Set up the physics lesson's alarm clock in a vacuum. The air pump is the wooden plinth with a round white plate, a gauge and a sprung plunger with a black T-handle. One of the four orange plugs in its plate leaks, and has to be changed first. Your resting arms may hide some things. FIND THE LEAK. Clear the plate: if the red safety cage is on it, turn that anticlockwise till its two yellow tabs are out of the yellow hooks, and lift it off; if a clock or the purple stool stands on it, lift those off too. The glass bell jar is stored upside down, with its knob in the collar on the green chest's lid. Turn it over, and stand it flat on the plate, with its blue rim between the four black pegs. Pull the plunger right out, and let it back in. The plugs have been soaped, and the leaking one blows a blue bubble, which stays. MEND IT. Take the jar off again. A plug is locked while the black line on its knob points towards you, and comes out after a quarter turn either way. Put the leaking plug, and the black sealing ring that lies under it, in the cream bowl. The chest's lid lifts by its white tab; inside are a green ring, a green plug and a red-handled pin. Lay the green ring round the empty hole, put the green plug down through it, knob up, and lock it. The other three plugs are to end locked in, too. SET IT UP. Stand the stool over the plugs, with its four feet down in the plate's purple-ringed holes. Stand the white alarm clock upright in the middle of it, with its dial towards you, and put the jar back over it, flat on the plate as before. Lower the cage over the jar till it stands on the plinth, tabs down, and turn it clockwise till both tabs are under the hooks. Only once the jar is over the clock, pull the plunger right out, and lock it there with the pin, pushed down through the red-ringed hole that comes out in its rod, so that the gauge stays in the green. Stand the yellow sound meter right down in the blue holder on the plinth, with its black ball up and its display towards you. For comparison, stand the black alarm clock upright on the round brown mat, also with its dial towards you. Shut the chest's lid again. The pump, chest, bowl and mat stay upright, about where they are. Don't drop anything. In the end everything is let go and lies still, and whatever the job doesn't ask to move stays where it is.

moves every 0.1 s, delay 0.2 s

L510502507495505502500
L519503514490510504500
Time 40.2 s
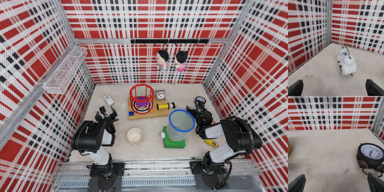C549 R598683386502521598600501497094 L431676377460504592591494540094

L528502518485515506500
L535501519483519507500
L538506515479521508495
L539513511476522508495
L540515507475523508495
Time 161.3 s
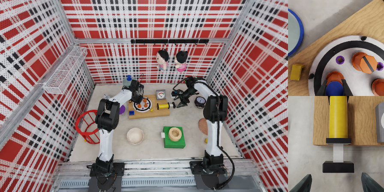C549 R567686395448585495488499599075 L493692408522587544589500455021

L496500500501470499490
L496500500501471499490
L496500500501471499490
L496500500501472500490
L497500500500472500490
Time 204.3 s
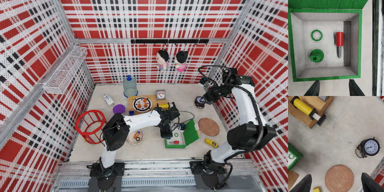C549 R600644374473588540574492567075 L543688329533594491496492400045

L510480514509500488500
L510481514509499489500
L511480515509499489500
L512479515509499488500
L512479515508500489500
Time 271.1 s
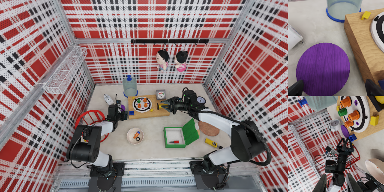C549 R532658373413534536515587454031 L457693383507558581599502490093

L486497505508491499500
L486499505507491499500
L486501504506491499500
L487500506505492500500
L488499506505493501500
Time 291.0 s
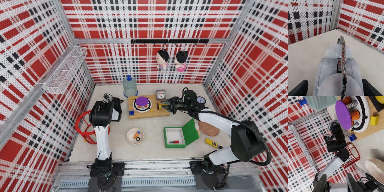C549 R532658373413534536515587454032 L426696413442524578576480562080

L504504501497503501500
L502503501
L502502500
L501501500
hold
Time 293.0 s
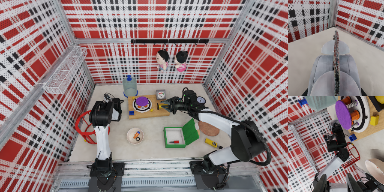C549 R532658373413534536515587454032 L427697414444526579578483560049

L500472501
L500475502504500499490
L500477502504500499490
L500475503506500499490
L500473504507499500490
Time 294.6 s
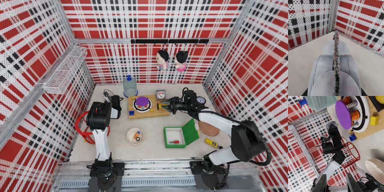C549 R532658373413534536515587454032 L427689414445527579578484560049

L528490507481523507490
L531503503478525507490
L532511499476526507490
L533510498477527507490
L534507496479527506490
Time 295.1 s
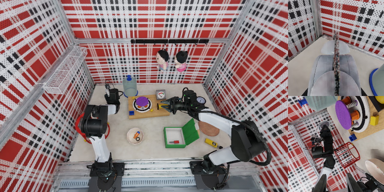C549 R532658373413534536515587454032 L434677418459533585589495545049

L535504495481528506490
L535504493482528505490
L536504491482529505490
L537505490483529504490
L538505488484530503490
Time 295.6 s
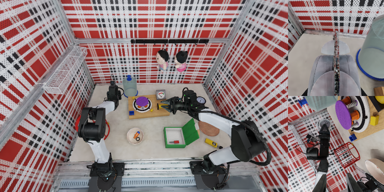C549 R532658373413534536515587454032 L444675417480549585598508518049

L539504486485531502490
L540503484485531502490
L540502482486531500490
L540500481487531499490
L542501479488532498490
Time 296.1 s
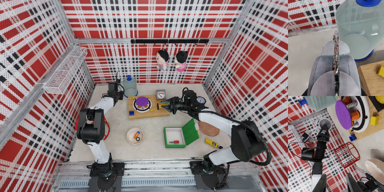C549 R532658373413534536515587454032 L455674415505562578598512484049

L542500478488532497490
L543500478489533496490
L543501477489533495490
L544505476489533493490
L544510475488533492490
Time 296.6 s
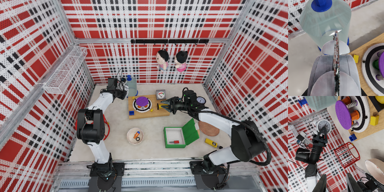C549 R532658373413534536515587454032 L465669411527568568589509456049

L544514475487534491490
L544515475487534489490
L543513475488533488490
L543510474489533486490
L542507475490532484490
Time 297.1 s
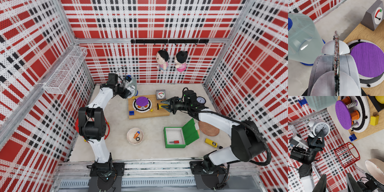C549 R532658373413534536515587454032 L476665407550569552570502429049

L542506475490532482490
L540505476491531480490
L539505476491530478490
L537505478492529476490
L536504479492528475490
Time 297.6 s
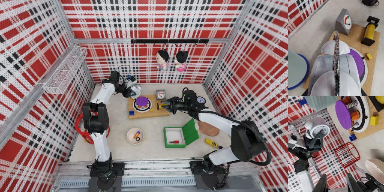C549 R532658373413534536515587454032 L488662404573561529542493409049

L534506482492526473490
L531507483492524472490
L525507483492518476490
L519508483491514479490
L515507484491511483490
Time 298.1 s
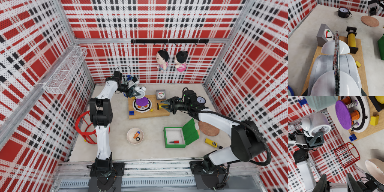C549 R532658373413534536515587454032 L495664404588547511518490402049

L513509486491509484490
L512513488490508485490
L512514488490507486490
L511516489490507486490
L511514489490507487490
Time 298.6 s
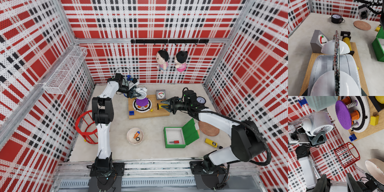C549 R532658373413534536515587454032 L498665404592538505509490401049

L510513488489506488490
L509509488489505489490
L509505487489505489490
L509504487489505489490
L508505488489504489490
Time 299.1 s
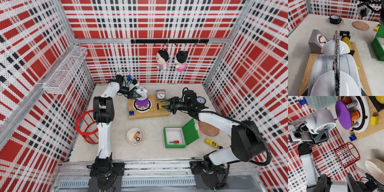C549 R532658373413534536515587454032 L498668404593536503507491401049

L507504489489504490490
L505501491492503492490
L504497492494502494490
L502493496498501495490
L501493498499500497490
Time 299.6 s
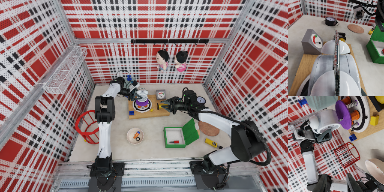C549 R532658373413534536515587454032 L500671402595531497503483402049

L500495499
L500497499
hold
hold
hold
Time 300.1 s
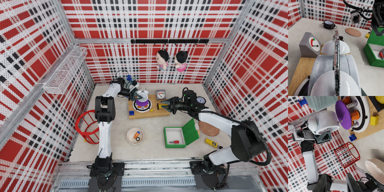C549 R532658373413534536515587454032 L501669401596527496501481402049

L499498500
L499497500
L499496500
L500497500
L500496500
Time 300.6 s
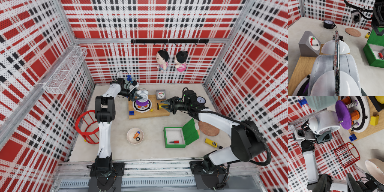C549 R532658373413534536515587454032 L501670401596527496502480402049

L499497500
L500498500
hold
hold
hold
hold
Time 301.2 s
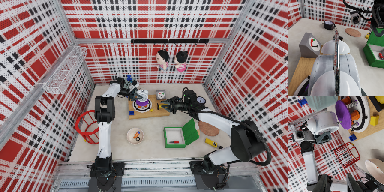C549 R532658373413534536515587454032 L501669401596527496502481402049

L497505501501499501490
L496508502502499502490
L495510502502498502490
L495510504502498502490
L495510504
L496509504
L497510504
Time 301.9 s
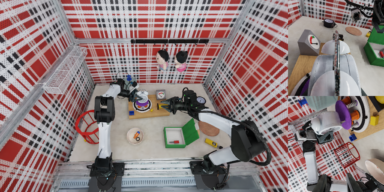C549 R532658373413534536515587454032 L501671400596528497502481402049

L497508503
L497505503
L497504503
L497504502
L496504502
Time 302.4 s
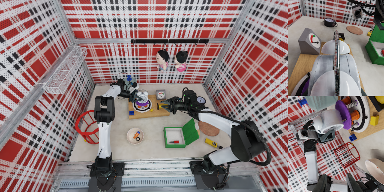C549 R532658373413534536515587454032 L501673401596528497502482402049

L496504502
L497503502
L498503502
L498503502
L498502501
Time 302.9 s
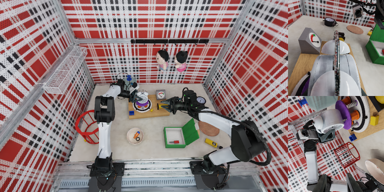C549 R532658373413534536515587454032 L500673401596528498503482402049

L498502501
L499502501
hold
hold
hold
